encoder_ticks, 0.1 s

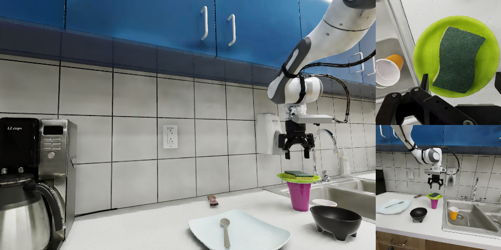R joints -8 16 -16 -103 5 119 -18, 583 -238 332, 0 0 -100, 19 98 0, 88. Camera 14 457 417, 93 -35 8, -35 -94 -2
1960,2235,1867,873,2105,3407,1843,88

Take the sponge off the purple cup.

1964,2234,1865,869,2104,3411,1843,88
